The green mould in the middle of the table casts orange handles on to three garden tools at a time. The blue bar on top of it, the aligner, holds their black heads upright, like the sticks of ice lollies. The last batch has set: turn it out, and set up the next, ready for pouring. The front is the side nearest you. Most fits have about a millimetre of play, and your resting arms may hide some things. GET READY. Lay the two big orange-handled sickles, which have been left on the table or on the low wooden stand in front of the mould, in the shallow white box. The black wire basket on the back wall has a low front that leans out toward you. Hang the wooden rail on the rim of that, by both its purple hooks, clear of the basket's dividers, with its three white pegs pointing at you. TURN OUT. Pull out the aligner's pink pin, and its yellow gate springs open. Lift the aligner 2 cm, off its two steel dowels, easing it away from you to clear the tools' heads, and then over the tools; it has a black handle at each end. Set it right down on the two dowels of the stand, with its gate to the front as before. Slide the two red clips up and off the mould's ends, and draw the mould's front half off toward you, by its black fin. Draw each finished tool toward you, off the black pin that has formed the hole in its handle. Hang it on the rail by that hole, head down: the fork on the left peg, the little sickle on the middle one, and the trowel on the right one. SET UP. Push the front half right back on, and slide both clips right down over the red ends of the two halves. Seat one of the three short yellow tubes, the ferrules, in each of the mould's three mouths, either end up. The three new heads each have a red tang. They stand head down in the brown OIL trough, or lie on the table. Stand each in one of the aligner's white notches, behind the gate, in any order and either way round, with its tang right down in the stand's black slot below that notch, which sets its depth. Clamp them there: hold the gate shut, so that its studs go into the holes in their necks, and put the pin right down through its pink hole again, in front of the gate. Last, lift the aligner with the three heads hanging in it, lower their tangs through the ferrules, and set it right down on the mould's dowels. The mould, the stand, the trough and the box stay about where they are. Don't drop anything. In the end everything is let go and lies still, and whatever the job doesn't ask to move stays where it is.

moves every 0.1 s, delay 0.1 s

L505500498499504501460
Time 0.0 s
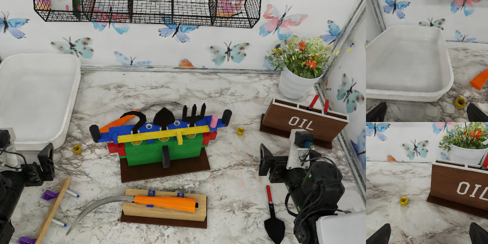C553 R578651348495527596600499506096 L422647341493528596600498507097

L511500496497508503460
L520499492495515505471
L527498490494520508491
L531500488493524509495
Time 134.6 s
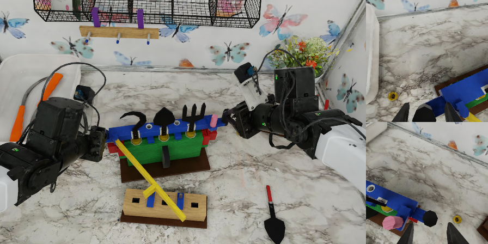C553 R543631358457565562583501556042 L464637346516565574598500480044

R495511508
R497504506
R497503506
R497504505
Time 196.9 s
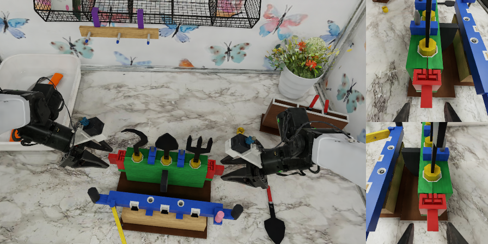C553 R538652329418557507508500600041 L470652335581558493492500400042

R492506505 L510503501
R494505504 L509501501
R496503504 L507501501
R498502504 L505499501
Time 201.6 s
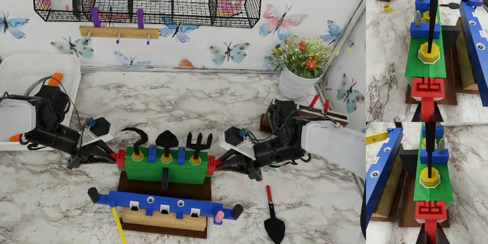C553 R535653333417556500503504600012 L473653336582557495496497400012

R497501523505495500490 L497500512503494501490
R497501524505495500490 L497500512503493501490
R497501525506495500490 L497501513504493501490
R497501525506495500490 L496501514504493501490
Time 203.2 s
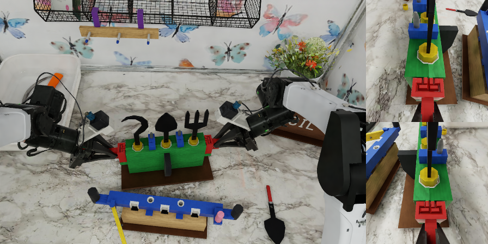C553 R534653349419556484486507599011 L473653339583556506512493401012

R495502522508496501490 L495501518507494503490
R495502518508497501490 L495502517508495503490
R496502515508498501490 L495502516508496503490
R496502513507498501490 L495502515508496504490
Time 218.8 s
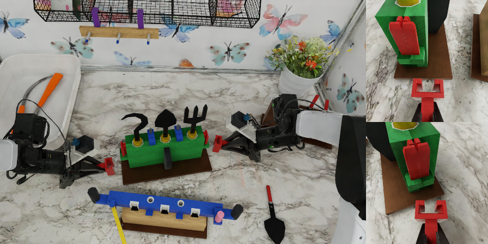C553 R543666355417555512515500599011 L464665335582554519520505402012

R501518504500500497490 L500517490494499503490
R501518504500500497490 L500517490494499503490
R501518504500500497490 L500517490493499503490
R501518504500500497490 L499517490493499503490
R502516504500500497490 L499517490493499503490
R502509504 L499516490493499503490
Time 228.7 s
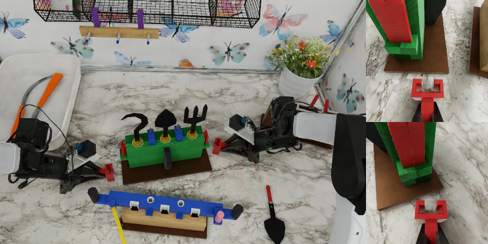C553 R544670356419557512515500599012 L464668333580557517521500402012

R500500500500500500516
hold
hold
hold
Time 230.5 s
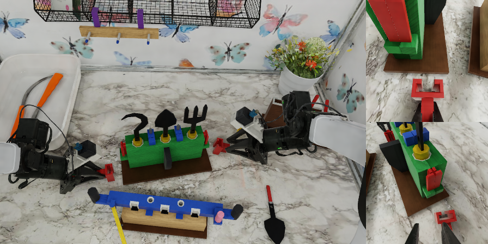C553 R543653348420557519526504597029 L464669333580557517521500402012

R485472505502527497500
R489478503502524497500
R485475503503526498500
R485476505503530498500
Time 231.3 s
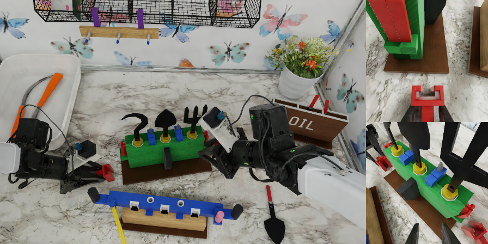C553 R524643338436563544560504580029 L464669333580557517521500402029

R487494505505541500500 L495494499
R487496504506542501500 L490487498
R490497506507541502500 L487481497
R494500508507539502500 L486476498
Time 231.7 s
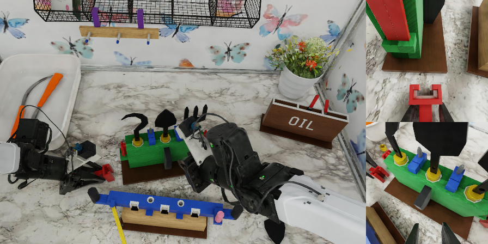C553 R513645332452566557578502563029 L463669332580558516521498402029

R499500511507535502500 L487474499
R504491516508528503500 L491478499
R504487516509524504500 L493481499
R503488514508521504500 L493482498
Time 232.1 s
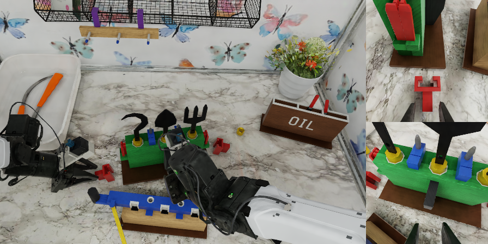C553 R509649329468568566590500543029 L460665332579559516521498402029

R500491509507519503500 L493481499
R500493507507516502500 L493480500503500499500
R501492508507516502500 L494481501503500499500
R502492509507515502500 L495481501503501499500
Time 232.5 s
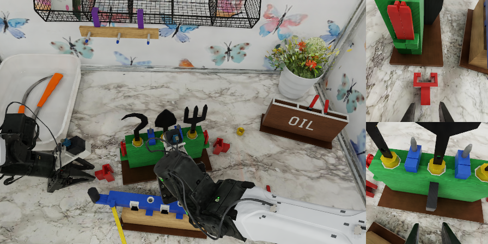C553 R507650329475567570594500533029 L458663331579559516521497402029

R501491509507515502500 L495482501503501499500
R502491508507514502500 L495482501504500499500
R503490509507512501500 L495484500503500499500
R505490510507510501500 L496485501504500499500
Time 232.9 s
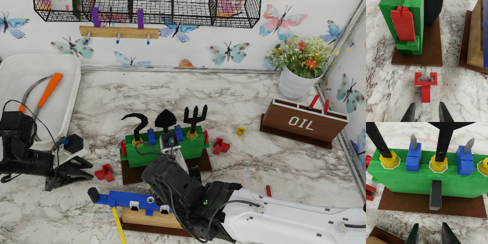C553 R505651328480567572596500527029 L458662331579559515521497402029

R507489511507508501500 L497487501503500498500
R507488510507507501500 L497487501503500498500
R506488510507507502500 L497487502503500498500
R506488510507507502500 L498487502503500498500
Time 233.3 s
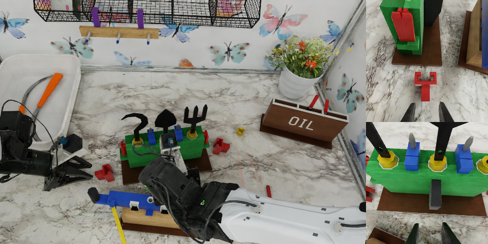C553 R506651328482567572597500525029 L457661331579559515521497402029

R506488510507507502500 L498487502504500498500
R506488510507507501500 L498487502504500498500
R506488510507507501500 L498487502504500498500
R506488510507506501500 L498487502504500498500
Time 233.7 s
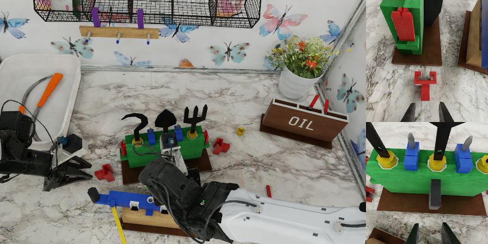C553 R506651328482567572597500525029 L457661331579559515521497402029

R505488510507506502500 L498487502504500498500
R505488510507506502500 L499489501503501499500
R505488510507506502500 L500492501
R505488511507506502500 L500496500
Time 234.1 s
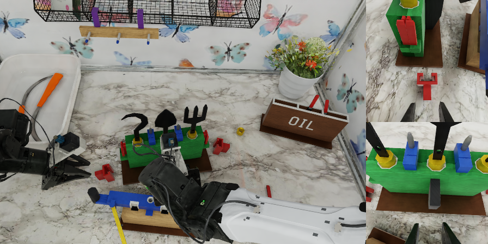C553 R506651328482567572597500524029 L457659331580558517521500402029

R505488510507506502500
R505488510507506502500
R505488511507506502500
R504488510507506502500
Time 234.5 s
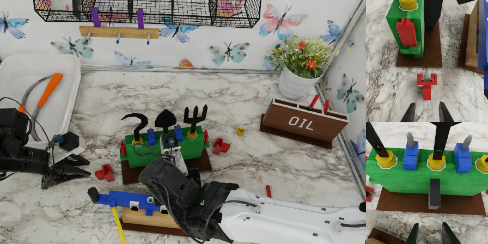C553 R506651328482567572597500524029 L457658331580558517520500402029

R504488510507506502500
R504488510507506502500
R505488510507506502500
R504488511507506502500
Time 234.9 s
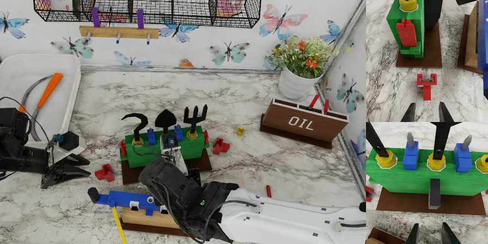C553 R506651328482567572597500524029 L457658331580558517520500402029

R504488510507506502500
R503489509506505502500
R503489509506505502500
R503489509506505502500
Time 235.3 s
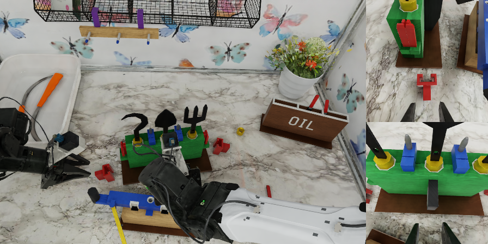C553 R506651328483566573597499523029 L457658331580558517520500402029

R503489509506505502500
R501494515506505502500
R500498520506505502500
R499500523506504502500
R500497520506504502500
R500494519506503503500
R498492518506503503500
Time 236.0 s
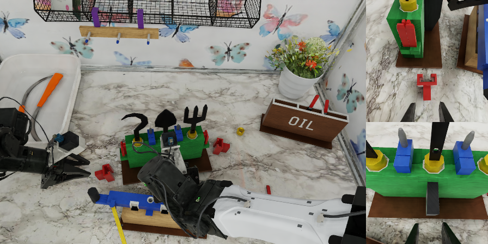C553 R506654331485566573598498522029 L457658331580558517520500402029

R497494518506502503500
R497496517506502502500
R498497517505502502500
R498497517505502502500
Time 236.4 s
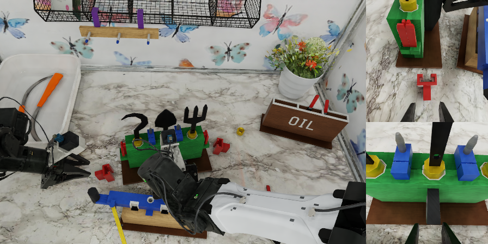C553 R505655334485566574598499521029 L457658331580558517520500402029

R498494516505502502500
R499492513505502503500
R499491510505502503500
R499491510505502502500
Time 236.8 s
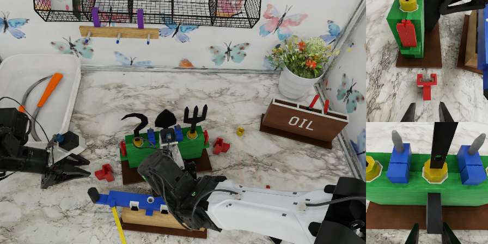C553 R505657335485565574598499521029 L457658331580558517520500402029

R500491510505502502500
R500491509505502502500
R501492509505502502500
R501492509505502502500
R501492509504502502500
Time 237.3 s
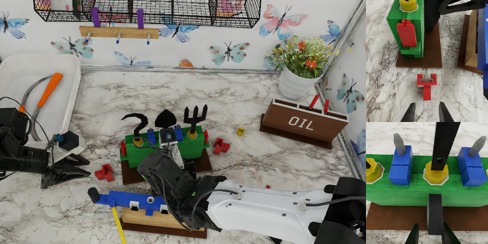C553 R505656335484565574598499521029 L457658331580558517520500402029

R501492509504502501500
R501493509504502501500
R502493509504502501500
R502493508504502501500
R502493508504502501500
R502493508504502501500
R502493508504502501500
R502493508504502501500
R502494508504502501500
R502495506503502501500
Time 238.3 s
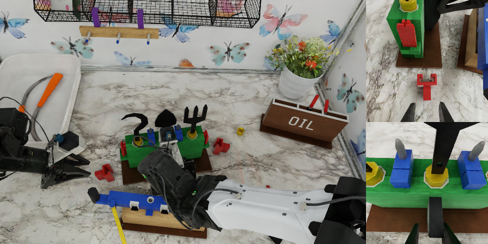C553 R504656336484564575598500521029 L457658331580558517520500402029

R502496504503502501500
R502497503
R502497503
R503498502
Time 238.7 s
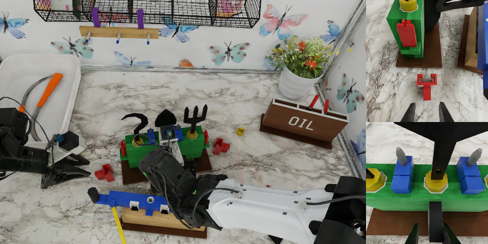C553 R504655337483563576598501521029 L457658331580558517520500402030

R503499502
R503499502
R503499502
R504499502
R505499503501502499500
R505499503
R505499502
R504499501
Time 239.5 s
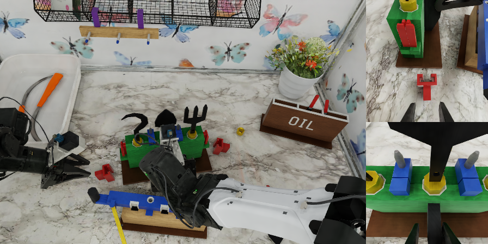C553 R504654338483562576598501521029 L457658331580558517520500402030

R503499501
R503499501
R503500501
R503499501
R503499501
R503499501
R503499501
R503500501
R503500500
R502500500
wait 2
R501500500500500500491
R501500500500500500491
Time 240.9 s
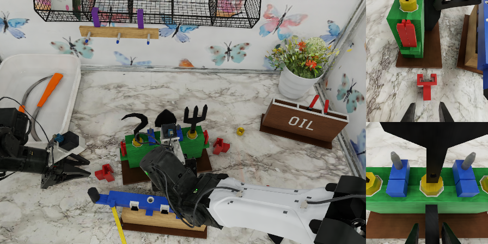C553 R505654338484562577598500520027 L457658331580558517520500402030

R501500500500500500474
R501500500500500500479
R500500500500500500487
R500500500500500500486
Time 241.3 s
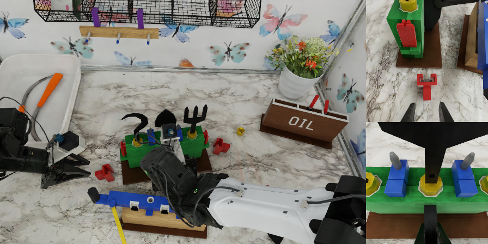C553 R505654338485562577598500520014 L457658331580558517520500402030

R500500500500500500486
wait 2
R501504498497499499490
R503508495495499498490
R503511493492498496490
R505514491490498495490
R505512489484498494490
R505510487479498493490
R506510485479498493490
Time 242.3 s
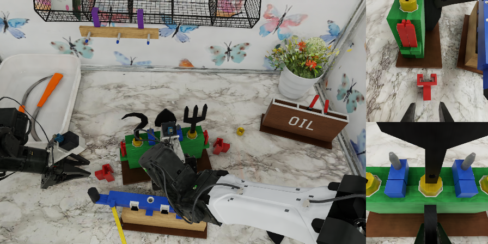C553 R505654338486566574598500520014 L457658331580558517520500402030

R506511483482498494490
R507513481487498495490
R507513479490498496490
R507513477492498496490
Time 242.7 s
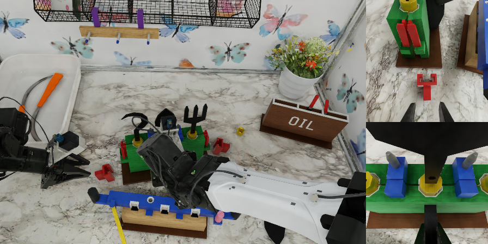C553 R506653337487573567598500520014 L457658331580558517520500402030

R508513475492498496490
R509512472494499497490
R509511471496499498490
R508511474497499498490
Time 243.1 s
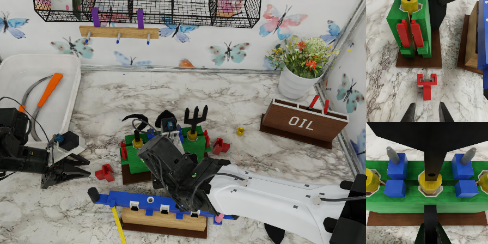C553 R506653335487573567598500520014 L457658331580558517520500402030

R507509477501499499490
R506508479505500500490
R506507478508500501490
R504505483506500501490
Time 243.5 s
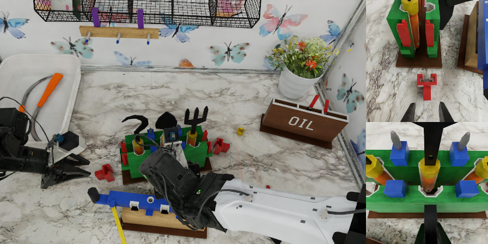C553 R507654331486569571598500520014 L457658331580558517520500402030

R504504487
R503503491
R503503492
R503503492
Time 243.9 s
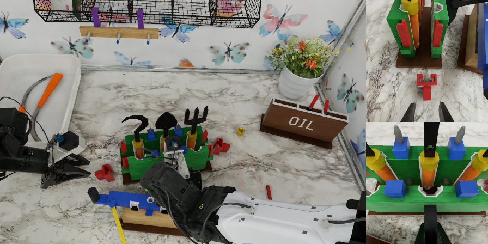C553 R507654329485565574598500520014 L457658331580558517520500402030

R503503492
R503503493
R503503494
R502503496
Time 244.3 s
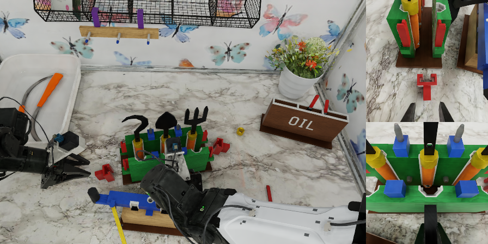C553 R508654328485565575598500520014 L457658331580558517520500402030

R502503497
R502503497
R502503496
R502503497
R501503497
R501503497
R501503497
R501503497
R501503497
R501503497
R501503497
R501503498
R501502498
R500502498
R500502499
R500502499
R500502499
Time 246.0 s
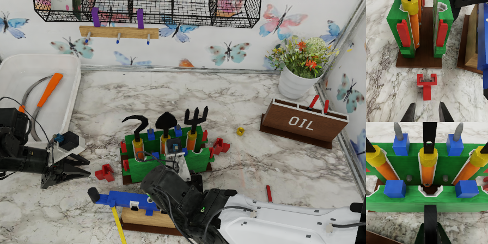C553 R508654328485565574598500520014 L457658331580558517520500402030

R500501500
R500500500500500500490
R500500500500500500516
R500500500500500500516
R500500500500500500514
R497496504
R495494504502500503500
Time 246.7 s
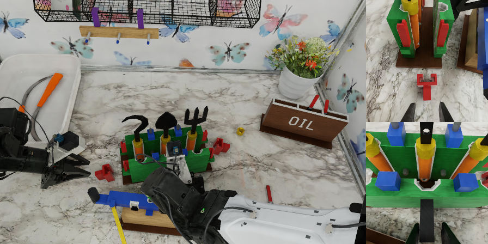C553 R509656326487567573598497520028 L457658331580558517520500402030

R495494504502500503500
R495494504502500503500
R495494504502500503500
R496483499502500503500
R498472493502500503500
R499462488502500503500
R500456487502501503500
R497455496503502501500
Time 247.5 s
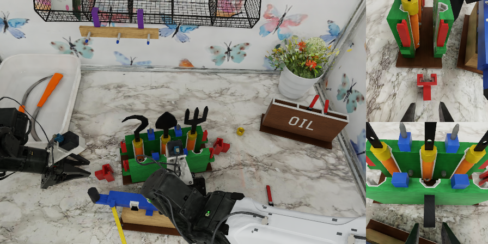C553 R509649323484566573598500522028 L457658331580558517520500402030

R494458505505502500500
R486456517508503499500
R480452523511502499500
R472465529514502499500
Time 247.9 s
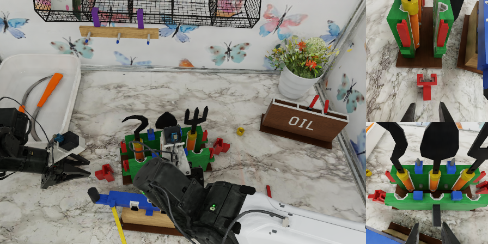C553 R504635324481562576598504521028 L457658331580558517520500402030

R470484530515502498500
R472499528514502497500
R480500522511502497500
R482496519511502501500
